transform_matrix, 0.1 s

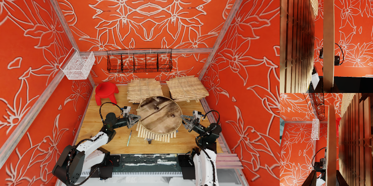R 207 -218 235, 66 75 2, 2 1 -100, 28. L 212 62 230, 26 -96 -1, 2 0 100, 9. Camera -159 35 909, 66 2 -75, 0 -100 -3
right matrix: 0.754 0.015 0.657 0.207 -0.657 0.007 0.754 -0.218 0.007 -1.000 0.015 0.235; gripper: 0.028
left matrix: 0.964 0.020 0.264 0.212 0.264 -0.003 -0.965 0.062 -0.018 1.000 -0.008 0.230; gripper: 0.009

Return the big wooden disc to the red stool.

right matrix: 0.757 -0.009 0.654 0.205 -0.654 0.016 0.757 -0.218 -0.017 -1.000 0.006 0.228; gripper: 0.054
left matrix: 0.963 0.001 0.269 0.211 0.269 0.004 -0.963 0.062 -0.002 1.000 0.004 0.231; gripper: 0.000
